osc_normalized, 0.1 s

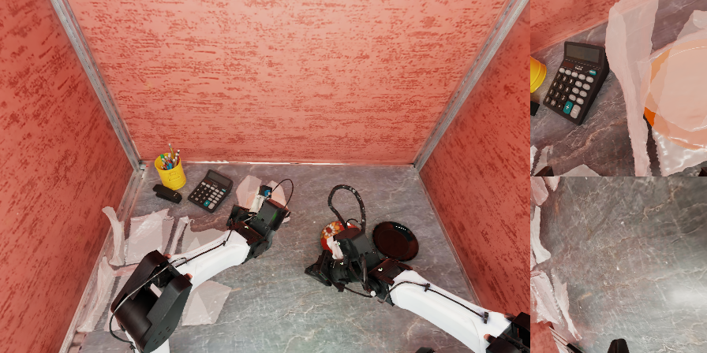R 251 -70 98, 27 64 -72, -30 -66 -69, 0. L 416 106 134, 79 21 -57, -5 -91 -41, 85. Camera -64 66 870, 65 -1 -76, 0 -100 2

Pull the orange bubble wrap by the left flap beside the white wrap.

[0.000, 0.000, 0.000, 0.000, 0.000, 0.000, 1.00, 0.016, -0.025, 0.011, 0.015, -0.010, 0.013, -0.84]
